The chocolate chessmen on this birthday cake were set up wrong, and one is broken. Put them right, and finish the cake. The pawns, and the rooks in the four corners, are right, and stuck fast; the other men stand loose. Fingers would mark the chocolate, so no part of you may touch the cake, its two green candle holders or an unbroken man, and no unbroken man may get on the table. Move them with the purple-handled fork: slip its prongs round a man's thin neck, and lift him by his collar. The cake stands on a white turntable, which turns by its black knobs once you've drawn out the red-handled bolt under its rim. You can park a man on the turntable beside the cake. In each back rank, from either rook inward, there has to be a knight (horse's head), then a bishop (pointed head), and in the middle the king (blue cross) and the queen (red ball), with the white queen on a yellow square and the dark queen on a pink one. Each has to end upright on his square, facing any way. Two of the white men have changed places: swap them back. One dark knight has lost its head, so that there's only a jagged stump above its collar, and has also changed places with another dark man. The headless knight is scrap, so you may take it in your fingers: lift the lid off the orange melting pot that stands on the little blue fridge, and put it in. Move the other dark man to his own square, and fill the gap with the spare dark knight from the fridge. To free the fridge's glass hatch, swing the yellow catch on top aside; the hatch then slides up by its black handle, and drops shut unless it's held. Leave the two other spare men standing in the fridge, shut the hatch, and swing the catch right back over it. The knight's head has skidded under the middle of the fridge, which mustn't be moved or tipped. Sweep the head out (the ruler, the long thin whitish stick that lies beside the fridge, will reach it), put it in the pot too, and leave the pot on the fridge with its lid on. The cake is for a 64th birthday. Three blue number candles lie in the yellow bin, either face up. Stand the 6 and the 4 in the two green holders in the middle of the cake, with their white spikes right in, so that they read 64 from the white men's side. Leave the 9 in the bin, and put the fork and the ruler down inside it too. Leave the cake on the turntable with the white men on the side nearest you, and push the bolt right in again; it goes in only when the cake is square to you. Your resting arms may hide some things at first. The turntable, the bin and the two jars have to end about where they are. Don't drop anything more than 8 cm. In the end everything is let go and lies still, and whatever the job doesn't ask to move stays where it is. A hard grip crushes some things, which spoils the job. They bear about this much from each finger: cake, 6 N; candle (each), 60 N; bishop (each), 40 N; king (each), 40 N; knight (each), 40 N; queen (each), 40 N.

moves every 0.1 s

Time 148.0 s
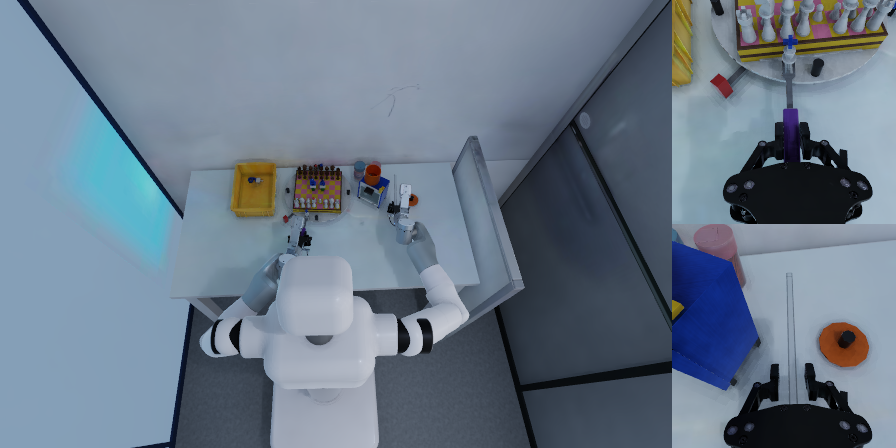C562 R569826450504558582600500495026e594779322 L471818409512558580599500486016e409798301

L502500507
L501500506
L501500505
L501500505
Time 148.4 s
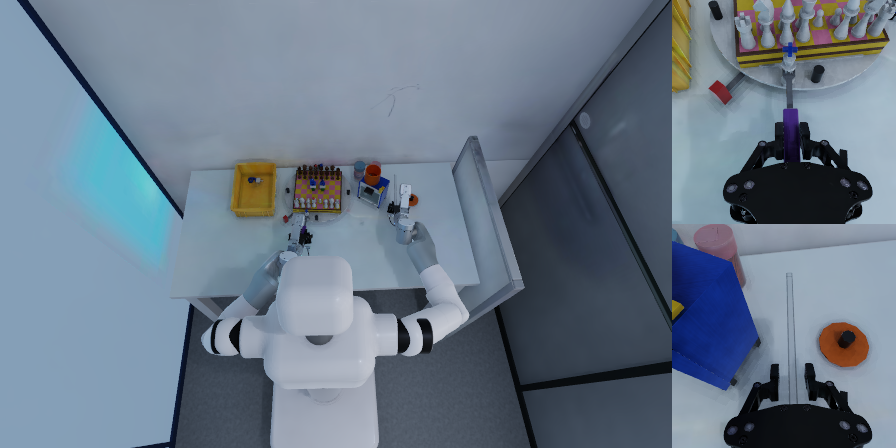C562 R569826450504558582600500495026e594779322 L471818412512558581599500486016e410798303

L500500503
hold
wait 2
L500496500
L500492500
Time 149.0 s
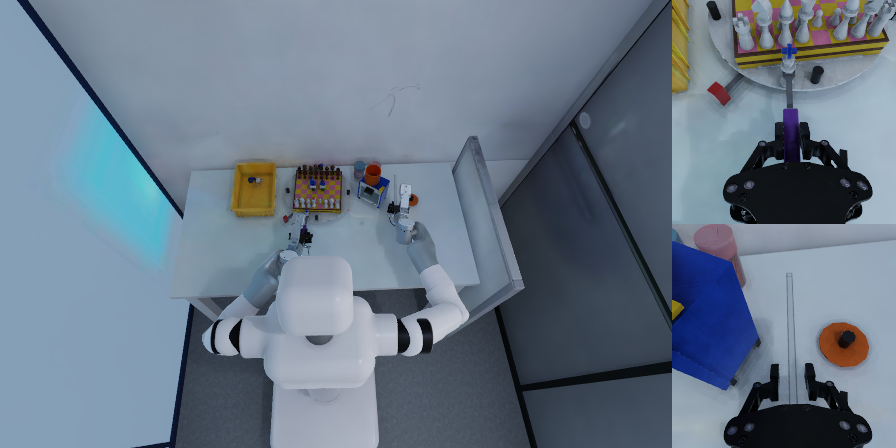C562 R569826450504558582600500495026e594779322 L472818412512559580599500485016e410798304

L499488501500500500490
L499487501
L499480501
L500474501
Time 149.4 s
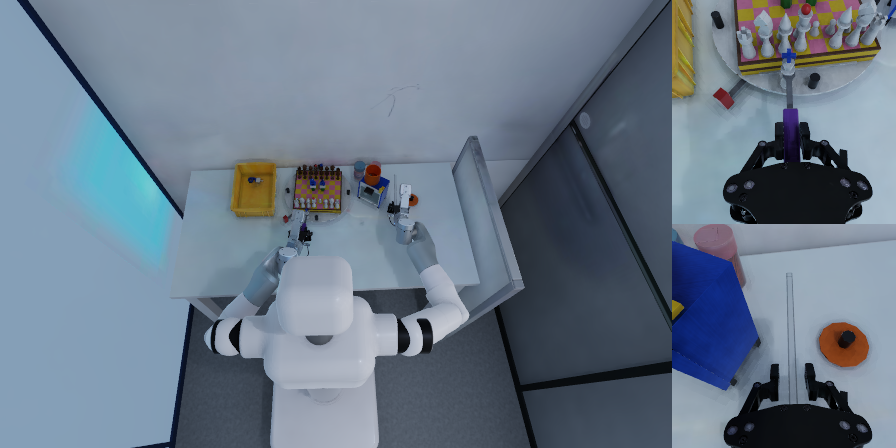C562 R569826450504558582600500495026e594779322 L472812412512559579599500485016e412799305

L510480504
L517491506501498500490
L519498504
L511499502e505499508
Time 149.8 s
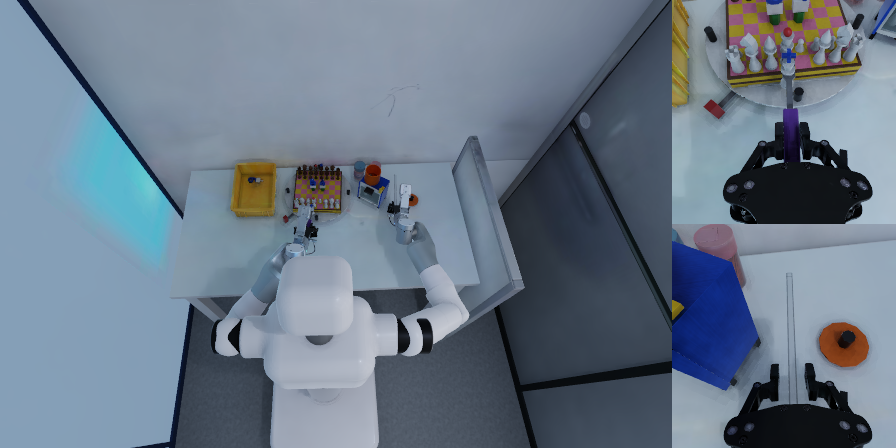C562 R569826450504558582600500495026e594779322 L478809413511559580599499486016e419800309

L507499502e503499508
L507499504
L509499503501498500490
L507499502
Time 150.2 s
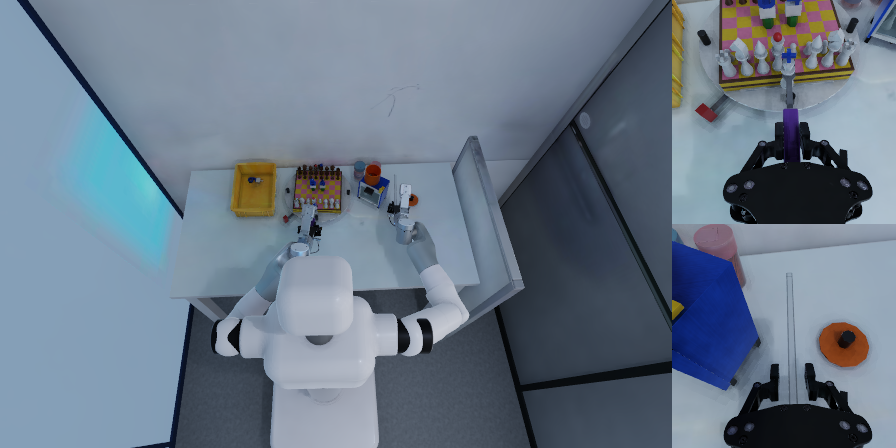C562 R569826450504558582600500495026e594779322 L481809414511559580599500487016e421800311

L507499501
L506499502
L506499503
L504499502
